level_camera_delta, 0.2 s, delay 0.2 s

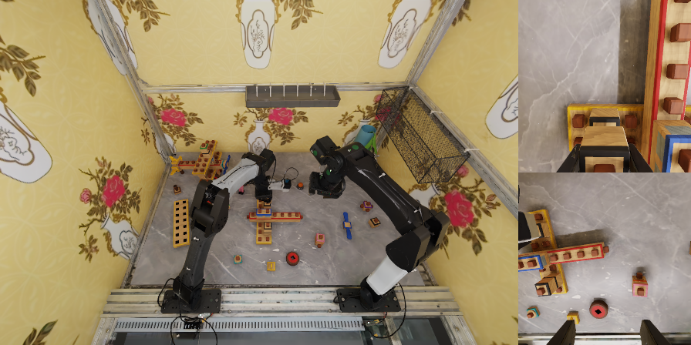R 200 637 437, -12 98 18, 98 15 -16, 47. L 26 790 525, 26 97 0, -1 0 -100, 31. Camera 882, -1 76 65, 100 2 0

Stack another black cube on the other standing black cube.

R500500500500500500501 L497503501500500499469
